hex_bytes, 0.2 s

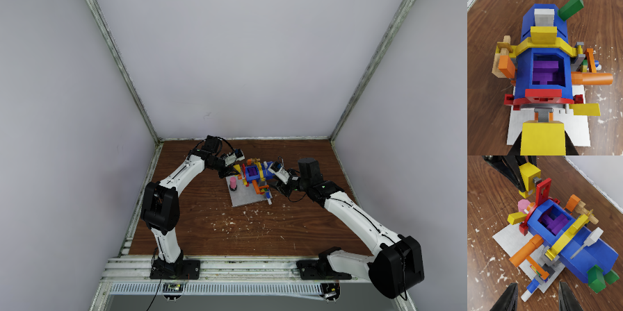R 162 704 438, -62 60 50, 56 -11 82, 41. L -3 734 517, 70 70 16, 23 0 -97, 28. Camera 910, -1 77 64, 100 2 0

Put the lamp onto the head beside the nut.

800800800800800800914809802807800800800D84
